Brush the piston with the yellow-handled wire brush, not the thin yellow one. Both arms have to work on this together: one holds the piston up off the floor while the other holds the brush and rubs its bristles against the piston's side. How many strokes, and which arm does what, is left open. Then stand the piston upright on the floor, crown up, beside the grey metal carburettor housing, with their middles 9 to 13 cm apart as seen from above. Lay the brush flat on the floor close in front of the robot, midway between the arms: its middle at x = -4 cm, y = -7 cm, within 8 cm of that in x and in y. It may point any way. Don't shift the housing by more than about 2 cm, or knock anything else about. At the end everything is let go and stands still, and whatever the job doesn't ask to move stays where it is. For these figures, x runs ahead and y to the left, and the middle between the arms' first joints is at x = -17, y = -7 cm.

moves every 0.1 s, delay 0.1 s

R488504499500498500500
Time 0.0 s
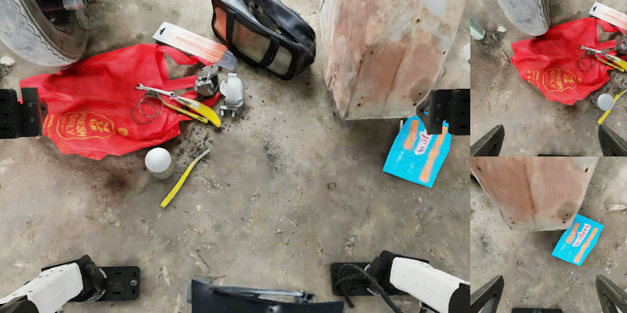C573 R593640315499589546600499504094 L416636311497587549600501504094

R475507498499496500500
R453513496499493500500
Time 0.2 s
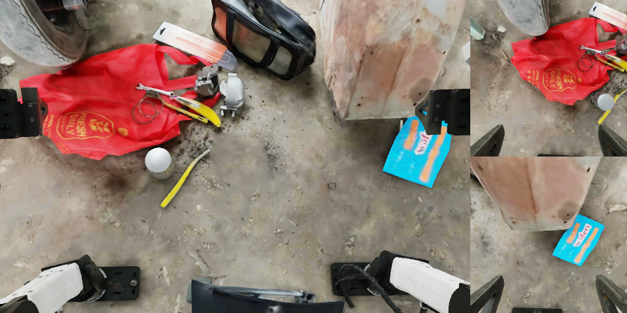C573 R591640315497589545600500506094 L416636311497587549600501504094

R440515494501493499500
R433515493502494499500
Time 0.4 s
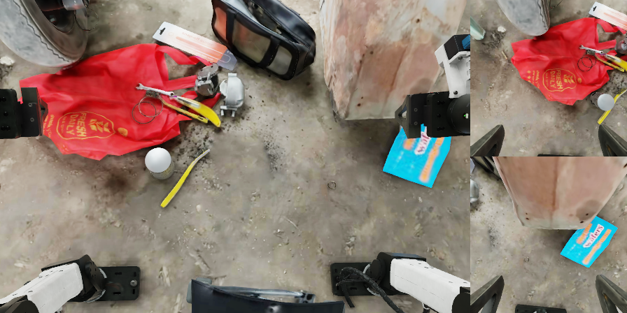C573 R581644314494591542599501514094 L416636311497587549600501504094

R435514495503496499500
R437514498503498499500
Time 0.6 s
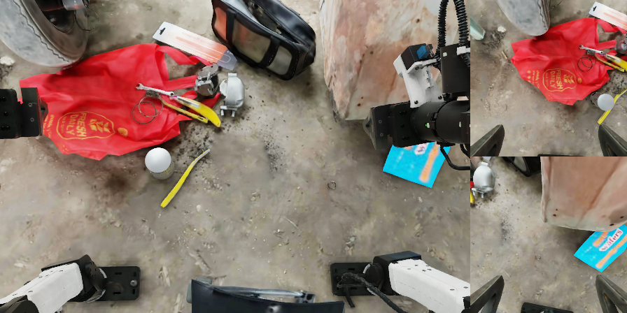C573 R568647312490591540597500523094 L416636311497587549600501504094

R437516500503498499500
R435519502502498499500
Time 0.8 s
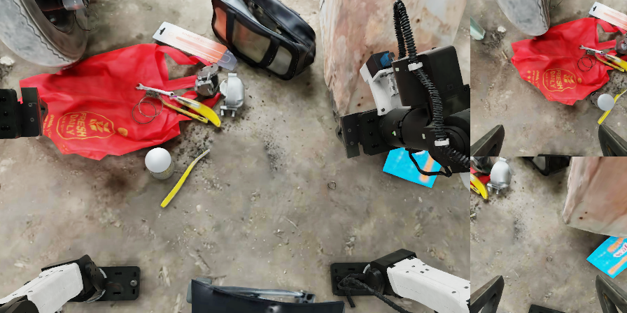C573 R557649310488591540596500529094 L416636311497587549600501504094

R434522503501498499500
R433522503501498500500
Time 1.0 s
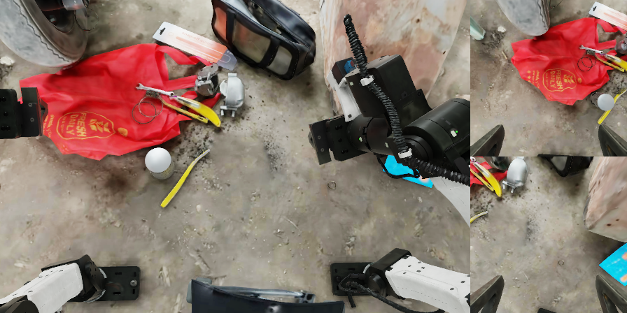C573 R545653309487591538594499535094 L416636311497587549600501504094

R432521502501497500500
R430518503502496501500
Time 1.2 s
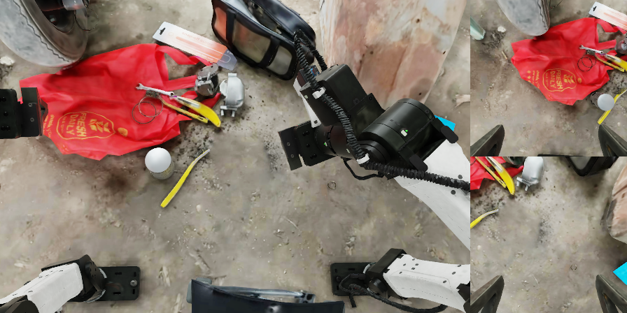C573 R534658308486593535592499539094 L416636311497587549600501504094

R427513504503495502500
R425509505504495503500
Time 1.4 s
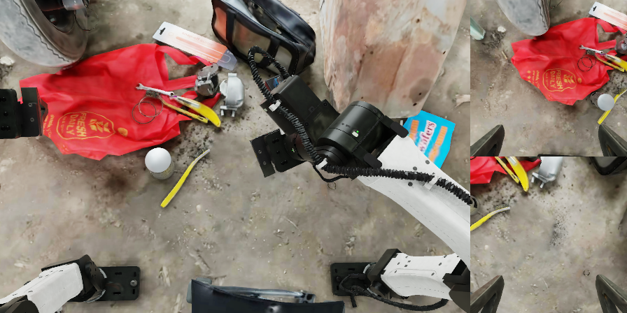C573 R522663306486594533590498544094 L416636311497587549600501504094

R425509504504494503500
R425511503504494502500
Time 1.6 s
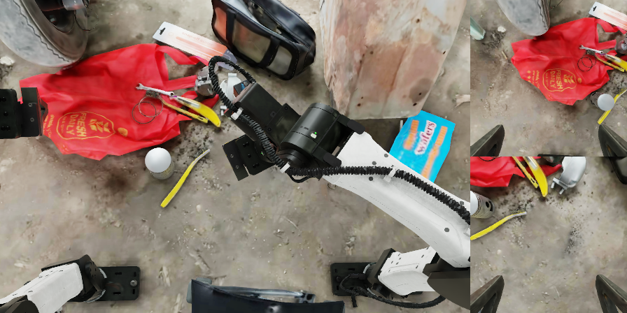C573 R510666306484593532587498549094 L416636311497587549600501504094

R425513501503493502500
R425515501502492501500
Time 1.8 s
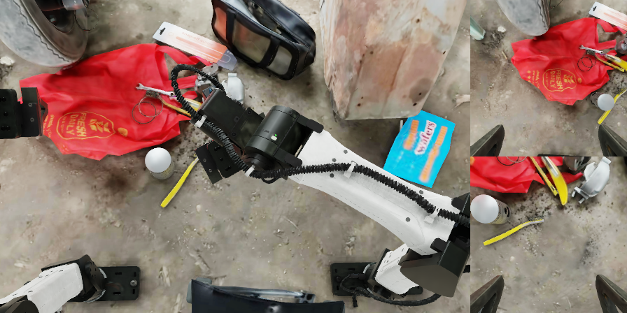C573 R498669306482593531585499553094 L416636311497587549600501504094

R426517500502492501500
R431525500501492500500
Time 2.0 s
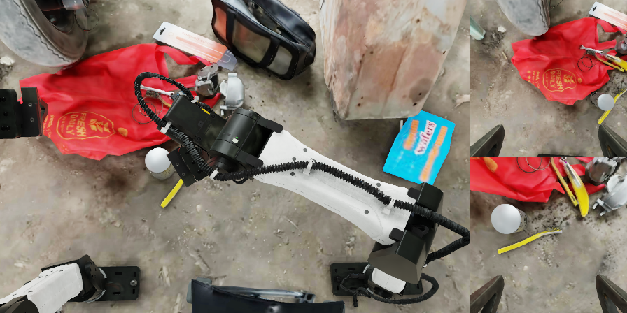C573 R485672306479593530582499558094 L416636311497587549600501504094

R437533498500491499500
R457539499499491497500
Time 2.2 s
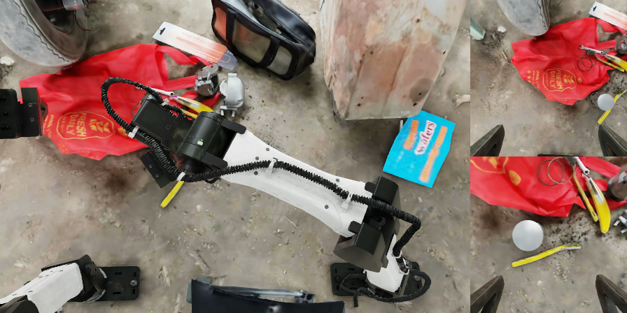C573 R473676306476592530579500561094 L416636311497587549600501504094

R474542500498491497500
R489528500499494498500
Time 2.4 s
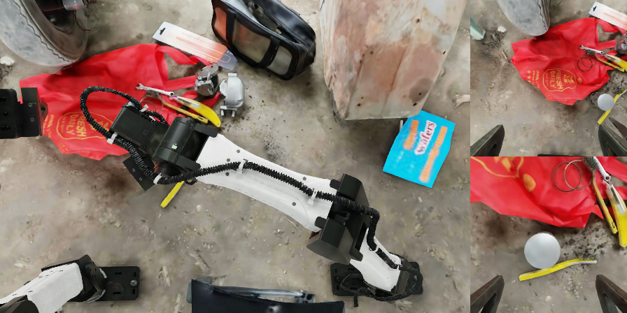C573 R466683306477593529577499564094 L416636311497587549600501504094

R491512500500496501500
R495507499499497500500
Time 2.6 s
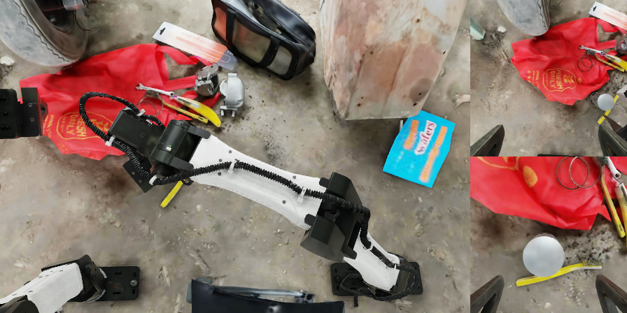C573 R465686306477593529575498566094 L416636311497587549600501504094

R497508498
R498508498
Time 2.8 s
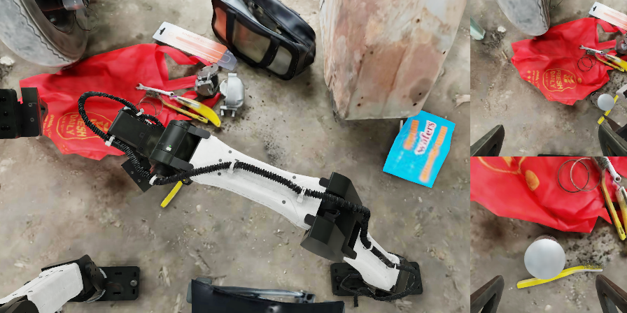C573 R464686307476593529575498566094 L416636311497587549600501504094

R498508498
R498508498
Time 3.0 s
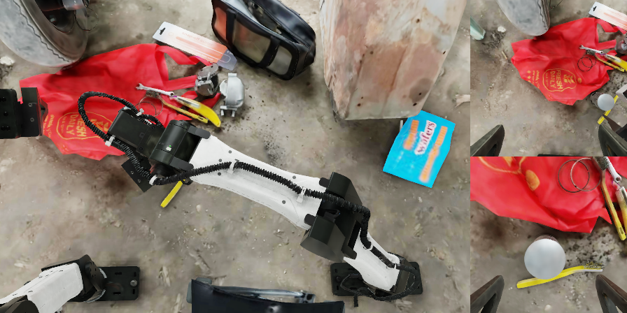C573 R464686307476593529575498566094 L416636311497587549600501504094

R498508498
R498508498
R498508498
R498508498
R498508498
R498508498
R498506499
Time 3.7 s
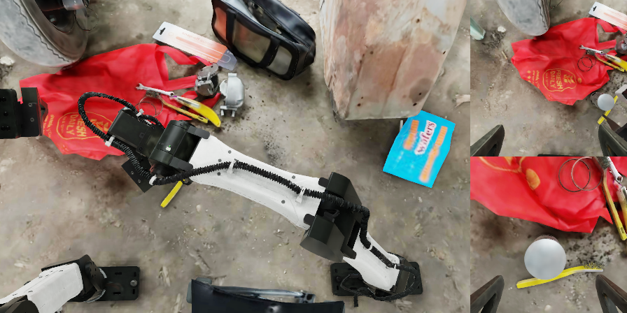C573 R464687306477593529575498567094 L416636311497587549600501504094

R499503499
R499502499
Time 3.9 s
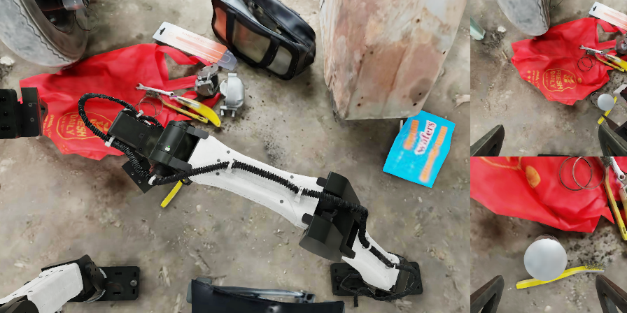C573 R464688306477593528574498567094 L416636311497587549600501504094

R498502499
R498502499
R498502499
R499502499
R499502499
R499502499
R499502499
R499502499
R499502500
R496507501
R494512502
R491522504
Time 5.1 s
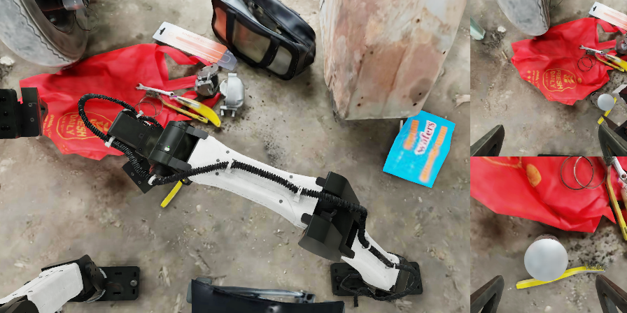C573 R464689306477593528574498567094 L416636311497587549600501504094

R489527506
R489527506
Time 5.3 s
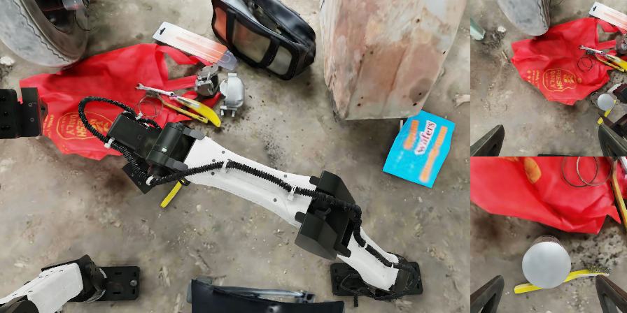C573 R463692307478594527574498567094 L416636311497587549600501504094

R491527504
R495525502
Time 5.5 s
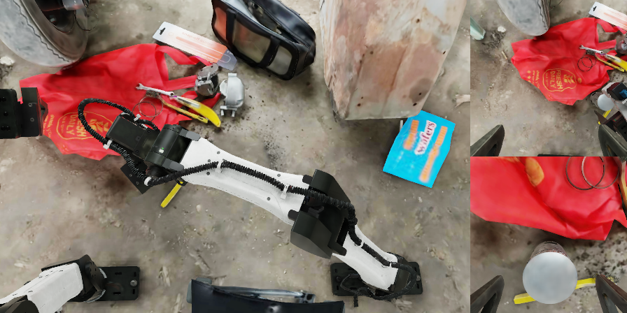C573 R461695307477593528574498567094 L416636311497587549600501504094

R497523501
R498517501
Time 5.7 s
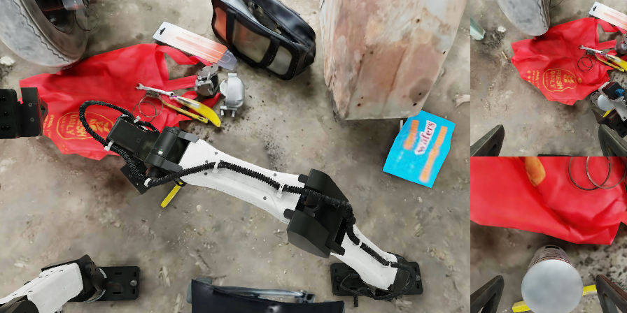C573 R461698308477593528574498567094 L416636311497587549600501504094

R499513500
R500510499
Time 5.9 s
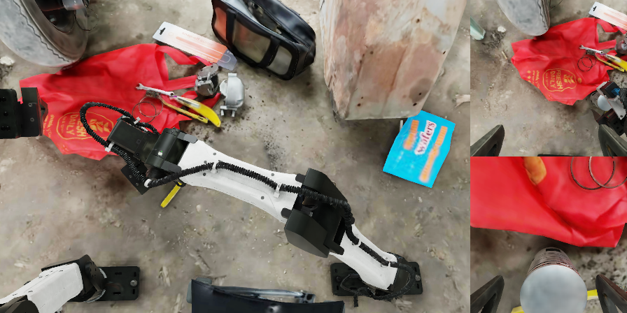C573 R460700308476593528574499567094 L416636311497587549600501504094

R501509499
R502509499
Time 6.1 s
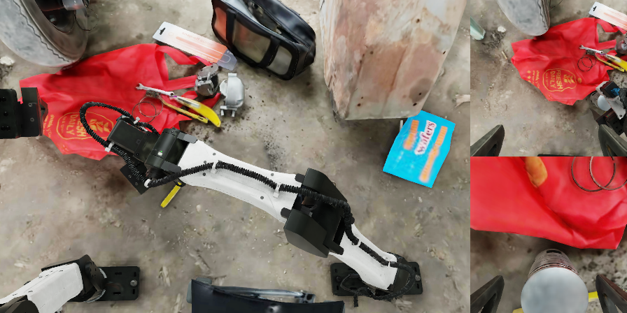C573 R460700308476593528574499568094 L416636311497587549600501504094

R502510498
R502510498
R502510498
R502510498
R503510498
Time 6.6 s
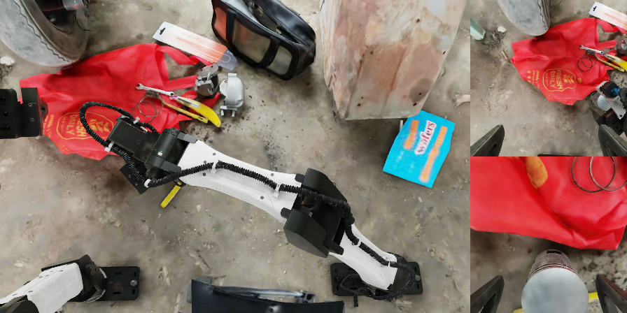C573 R460700308476593528574499568094 L416636311497587549600501504094

R502509499
R502507499
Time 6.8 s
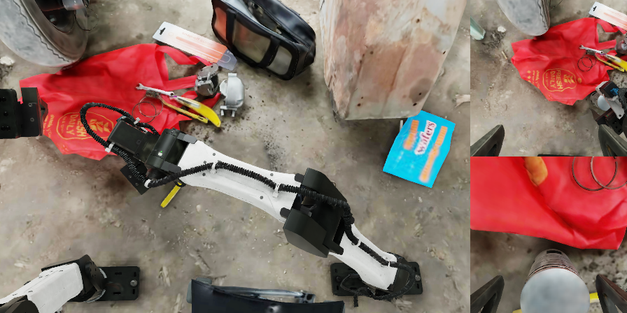C573 R460700308476593528574499568094 L416636311497587549600501504094

R502506499
R501505499
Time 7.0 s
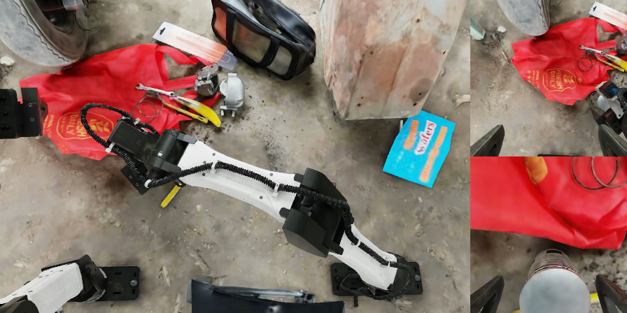C573 R460701308476593528574499568094 L416636311497587549600501504094

R501505499
R502505499
R502505499
R501505499
R501505499
R501505499
R502505499
R502505499
R501505499
R501505499
R501505500
R501504499
R501504500
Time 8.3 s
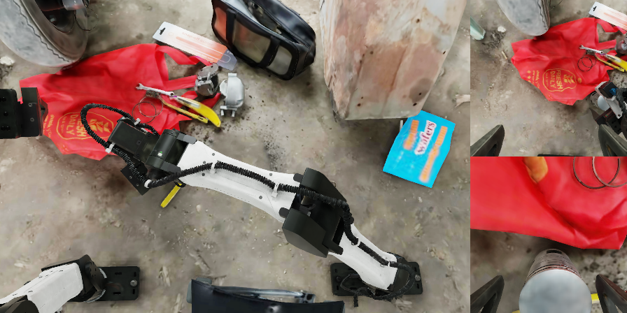C573 R460701308476593527574499568094 L416636311497587549600501504094

R501503500
R501503500
R501503500500500500460
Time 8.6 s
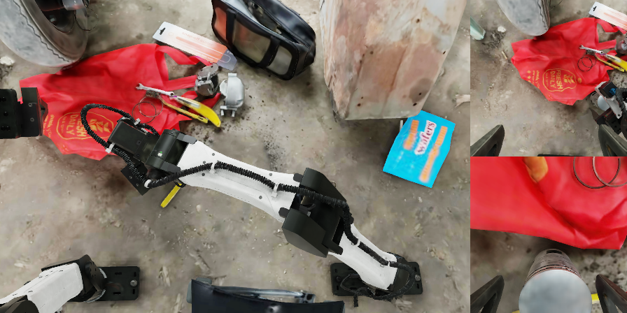C573 R460701308476593527573499568094 L416636311497587549600501504094

R501503500500500500460
R501503499500500500460
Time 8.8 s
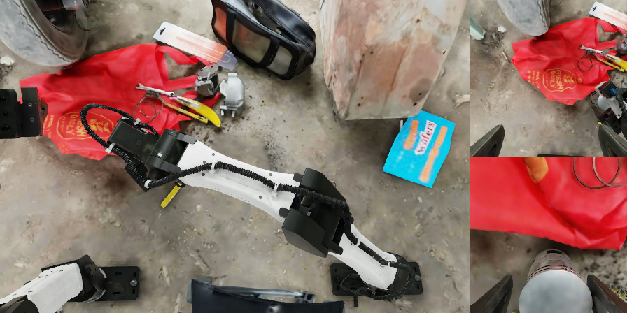C573 R460701308476593527573499568067 L416636311497587549600501504094

R501502499500500500460
R501502499500500500460
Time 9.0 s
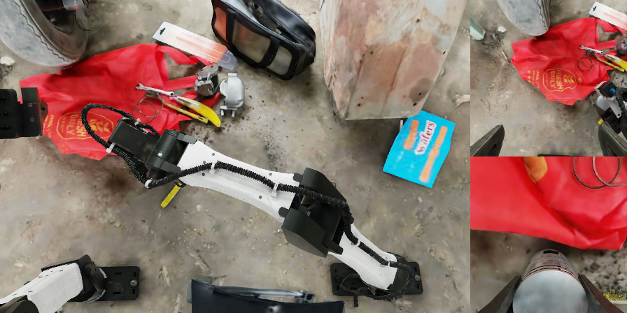C573 R460701308476593527574499568057 L416636311497587549600501504094

R501502499500500500460
R501499499 L509508497500502500492
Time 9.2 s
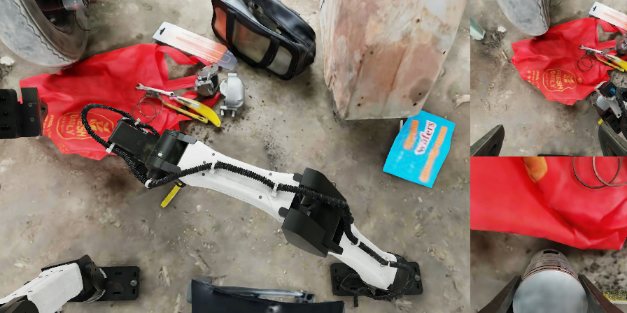C573 R460701308476593527574499568057 L416636311497587549600501504094

R501495499 L518516495500505500492
R503484500 L534530490500509500486
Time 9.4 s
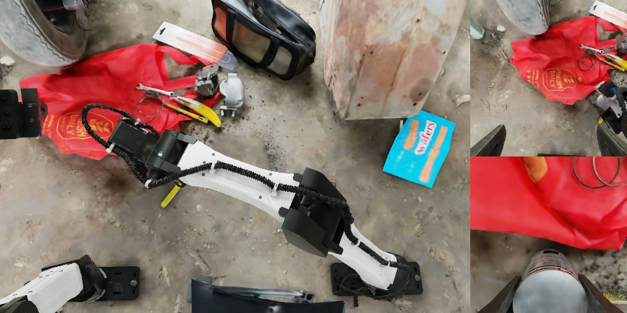C573 R460701308476593527574499568057 L417638310497588547600501503089

R504473501499500501490 L546534488503511500490
R517461503496501505490 L552537488505512500486
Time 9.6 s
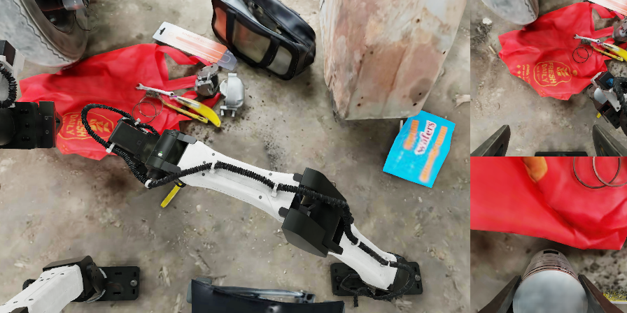C573 R460701308477593527573499568057 L423645308501590544600501496080

R528449506493502510490 L551537491506511499491
R542444511491504515490 L549537495507509499486
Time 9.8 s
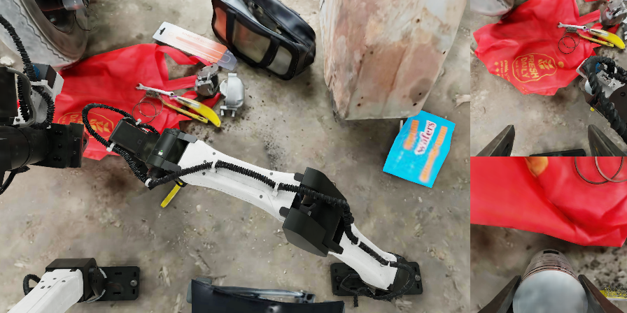C573 R462701307477594524573501568057 L433653304506590543599500486071

R549438516491504519490 L549538497507508499491
R545439518492504524490 L550538497507508498486
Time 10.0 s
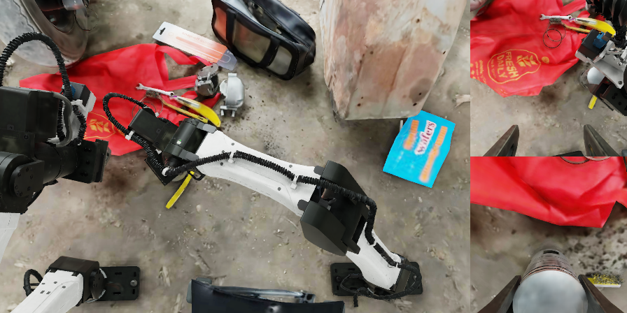C573 R472698309476596518576507565057 L442661301509590542597501477062

R539444516493502526490 L551537497507508497491
R536450512493501527490 L550538498507507497486
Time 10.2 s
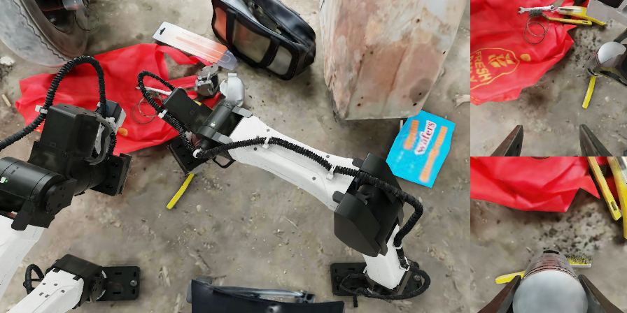C573 R482693312470595513578516560057 L450669298512591540595501469054

R535454511493500526490 L551538499507507496491
R534455510494500526490 L549542503507507495491
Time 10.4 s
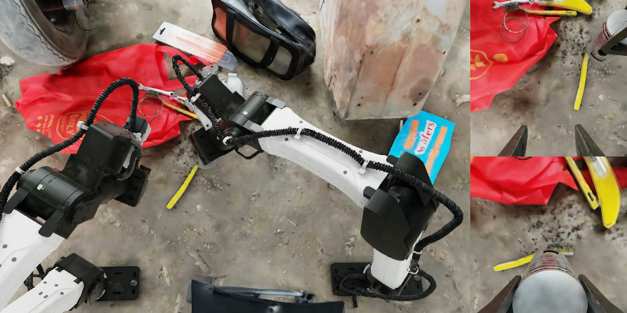C573 R491690314463592509579526556057 L458676295515591539592501461045

R532454510495499526490 L547547506506507495500
R524456507497498523490 L536545512506506495500
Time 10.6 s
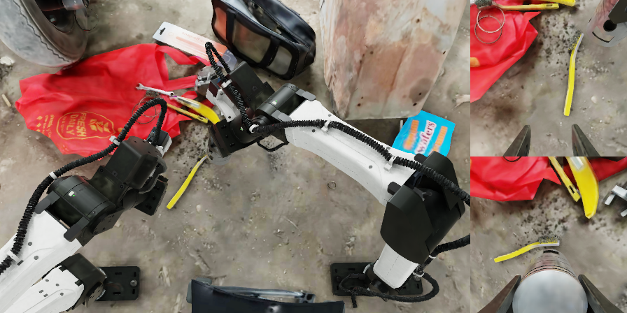C573 R499688317456590505578536551057 L465685293518591538590501455040

R516458504499497521490 L527538517507506495500
R504463500501496517490 L518517518508503494500
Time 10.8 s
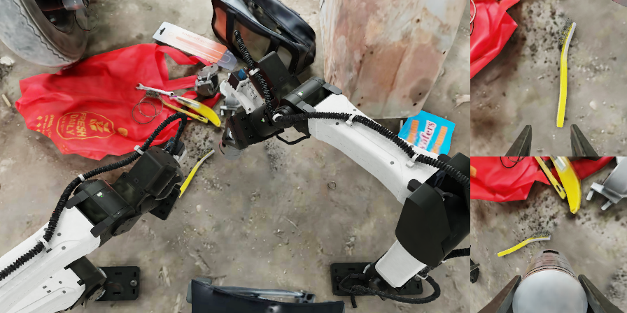C573 R505686319449586503576544547057 L469694293519591537588501452039

R497467496503495513490 L514503515507502494500
R492469495504495511490 L511494511506502495500
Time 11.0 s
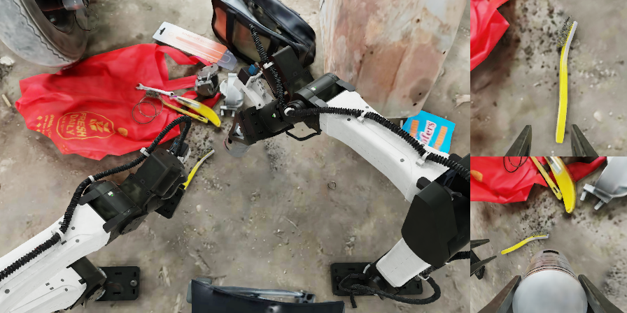C573 R507685320446584501575548546057 L471698295520590538587501451039

R492470496505496509490 L508496507504502497500
R493471497505497509490 L505498503502502498500
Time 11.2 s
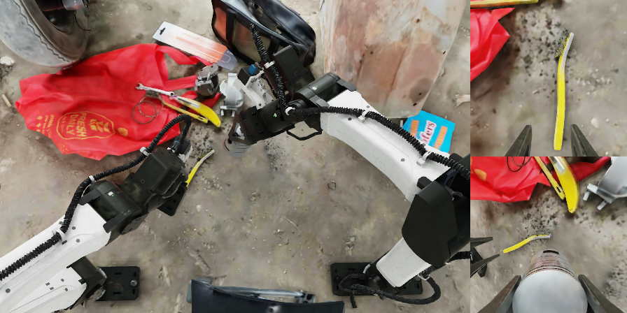C573 R507685320444583500573549547057 L472697296522589541587500451039

R493471498505498508490 L504499502
R493471497505498508490 L503499502
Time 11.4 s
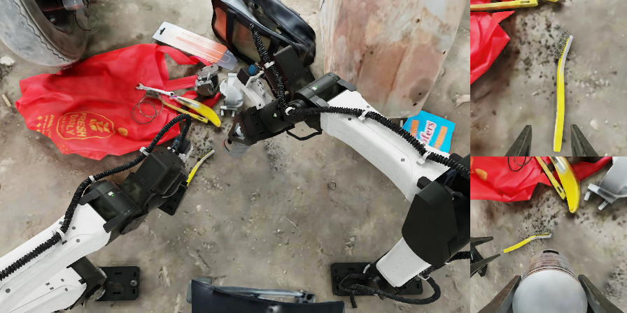C573 R507685319444583500573549547057 L473697297523588541587500451039

R493470498505498508490 L503500502
R493470498505498508490 L503500502
R493470498505498508490 L503499501
R493470498505498508490 L503500501
R493471498505498508490 L502500501
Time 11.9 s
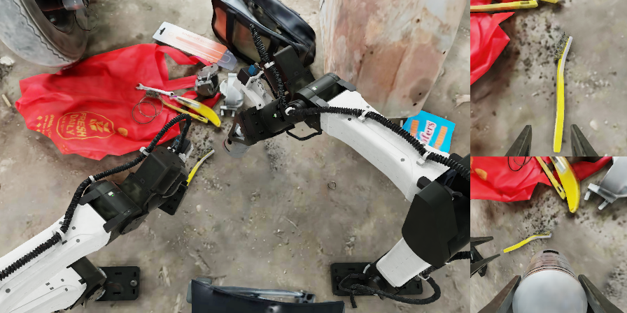C573 R507684319444583500573549547057 L473697297523588541587500451039

R494473498504498508490 L502500501
R495481499503498506490 L502500501
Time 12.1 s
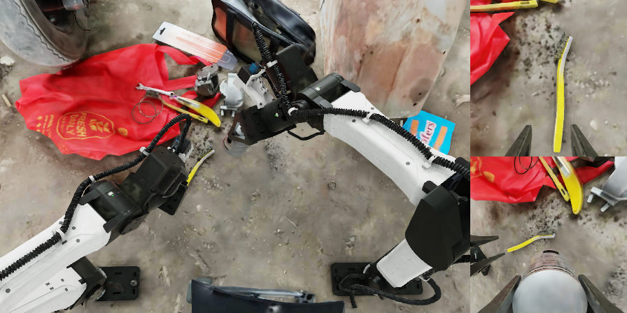C573 R506681319442581501571550549057 L473697297523588541587500451039

R496489500502499504490 L503500501
R497491501502499503490 L502500501
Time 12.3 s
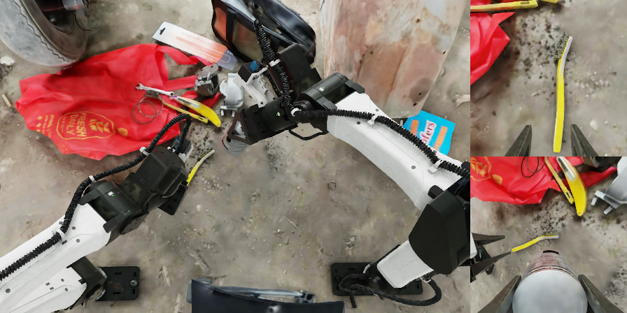C573 R506679319440580501570551549057 L473697297523588541587500451039

R497492501502499503490 L502500501
R497492501502499503490 L502500501
R497491501502499503490 L502500501
R497492501502499502490 L503500501
R497492501502499502490 L502500501
